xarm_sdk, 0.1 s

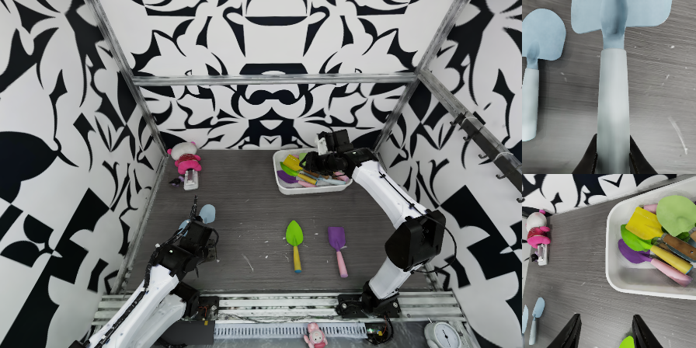R 435 -119 244, 53 42 -74, 7 -89 -46, 49. L 173 254 96, 45 -4 -89, 13 -98 11, 23. Camera -118 63 895, 62 -1 -78, -1 -100 0
right.set_servo_cartesian([434.9, -119.3, 244.5, -148.2, -30.0, -12.6])
right.set_gripper_position(435)
left.set_servo_cartesian([172.6, 254.3, 95.8, 172.8, -26.1, 10.9])
left.set_gripper_position(204)

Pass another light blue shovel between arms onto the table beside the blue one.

right.set_servo_cartesian([471.3, -186.4, 220.3, -172.3, -28.4, -3.2])
right.set_gripper_position(477)
left.set_servo_cartesian([159.3, 267.5, 41.1, 180.5, -18.3, -0.6])
left.set_gripper_position(0)
